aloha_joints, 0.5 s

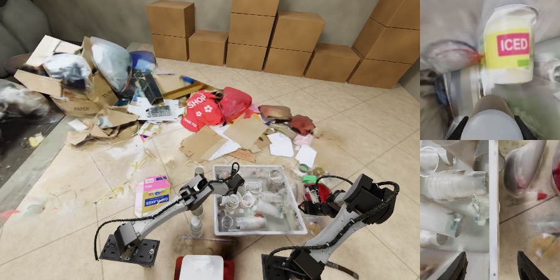R joints -42 129 57 -9 -25 -45, 309 -494 192, 39 23 -89, 12 -97 -19, 56. L joints -48 181 132 -9 -22 -30, 458 -96 77, 61 -10 -79, -19 -98 -2, 49. Camera -114 11 1104, 68 5 -73, 11 -99 3
[-0.833, 3.161, 2.301, -0.158, -0.389, -0.521, 0.52, -0.737, 2.253, 0.992, -0.160, -0.443, -0.784, 0.60]

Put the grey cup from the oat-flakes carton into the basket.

[-0.832, 3.182, 2.321, -0.139, -0.392, -0.516, 0.49, -0.737, 2.255, 0.997, -0.175, -0.445, -0.786, 0.59]
